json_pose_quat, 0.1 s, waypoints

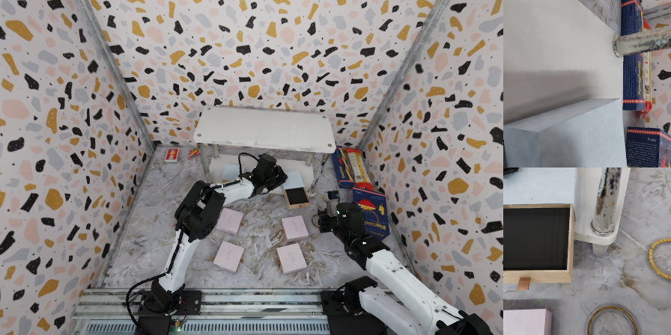R 282 -236 134, 80 12 -59, 14 -99 -1, 26. L 463 -113 113, 51 -69 -51, 1 -59 81, 5. Camera -117 52 870, 64 -2 -77, -1 -100 2
{"right": {"position": [0.282, -0.236, 0.134], "rotation": [0.038, -0.889, -0.062, -0.453], "gripper": 0.026}, "left": {"position": [0.463, -0.113, 0.113], "rotation": [0.435, 0.861, 0.123, 0.233], "gripper": 0.005}}

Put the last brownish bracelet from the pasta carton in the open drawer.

{"right": {"position": [0.261, -0.268, 0.132], "rotation": [0.049, -0.902, -0.080, -0.421], "gripper": 0.031}, "left": {"position": [0.458, -0.105, 0.084], "rotation": [0.410, 0.877, 0.126, 0.217]}}
